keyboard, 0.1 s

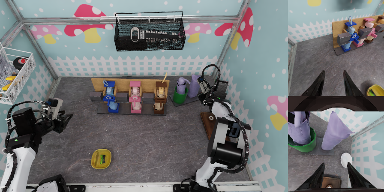R 342 740 595, 3 62 79, 86 -42 30, 57. L -364 671 410, 37 47 80, 91 0 -41, 43. Camera 882, 0 79 61, 100 0 0

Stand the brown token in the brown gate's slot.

R> d6 f2 s11 k6 q2 l3 L> x1
